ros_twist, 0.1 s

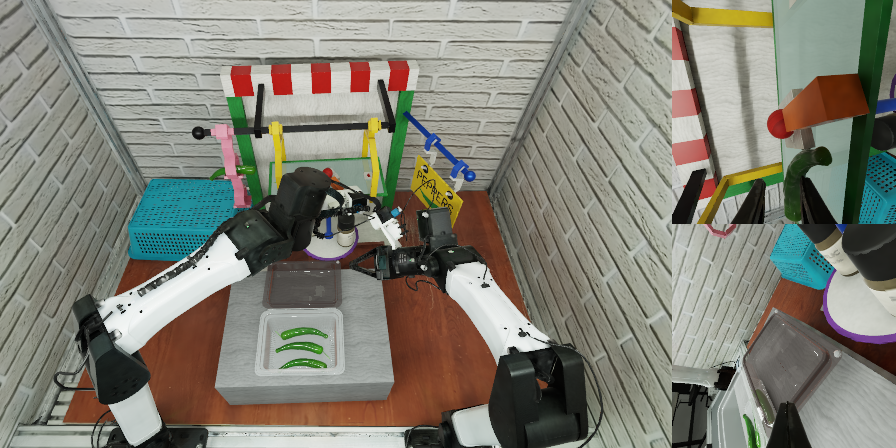R 307 -103 237, 18 90 -40, 49 -44 -75, 0. L 412 -5 378, 95 -7 -30, -30 1 -95, 23. Camera -115 -57 903, 62 0 -78, 0 -100 1

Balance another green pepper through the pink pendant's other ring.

right_twist: {linear: {x: 0.000, y: 0.000, z: 0.000}, angular: {x: 0.00, y: 0.00, z: 0.00}}
right_gripper: {position: 0.000}
left_twist: {linear: {x: -0.028, y: -0.002, z: -0.005}, angular: {x: 0.00, y: 0.00, z: 0.00}}
left_gripper: {position: 0.024}
